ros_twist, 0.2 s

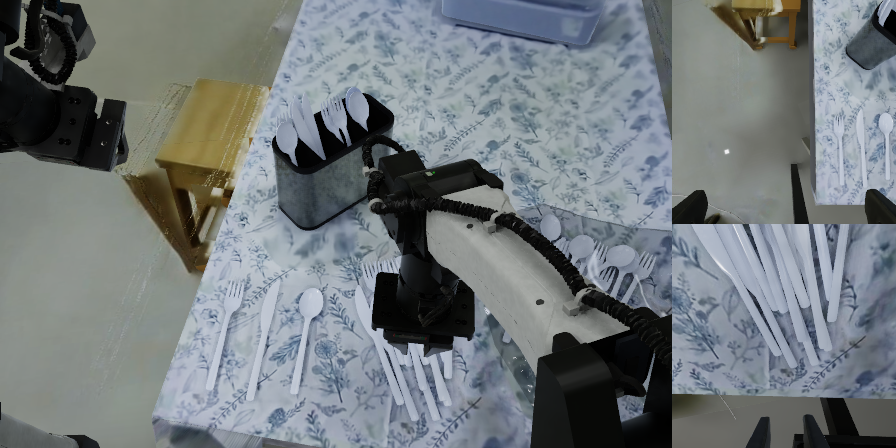R 231 -94 114, -1 0 -100, 8 -100 0, 19. L 283 278 303, 48 2 -88, 2 -100 -2, 94. Camera -143 -79 777, 62 13 -78, 20 -98 0

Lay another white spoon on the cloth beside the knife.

finished: true
